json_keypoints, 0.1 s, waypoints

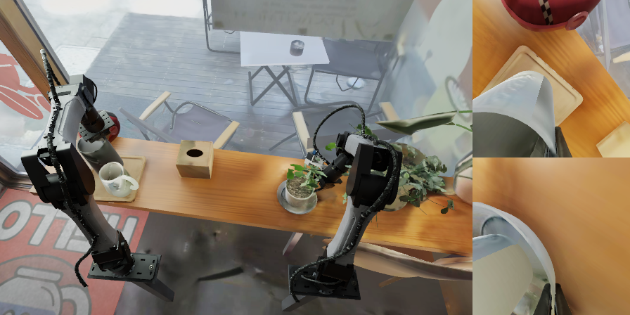R 307 -303 20, -21 43 -88, 39 -79 -48, 6. L 372 439 171, 20 11 -97, 69 -72 6, 8. Camera -170 -44 888, 57 3 -82, 7 -100 1
{"right": {"points": [331.9, -355.2, 124.7, 301.7, -293.0, 25.8, 311.6, -313.1, 13.4]}, "left": {"points": [347.9, 425.4, 287.4, 381.6, 428.6, 171.4, 362.0, 448.8, 169.7]}}

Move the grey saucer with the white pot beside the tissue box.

{"right": {"points": [331.0, -356.5, 149.8, 301.9, -296.6, 49.6, 309.6, -312.3, 39.9]}, "left": {"points": [355.7, 433.8, 306.4, 387.5, 444.0, 190.7, 373.6, 458.4, 189.9]}}
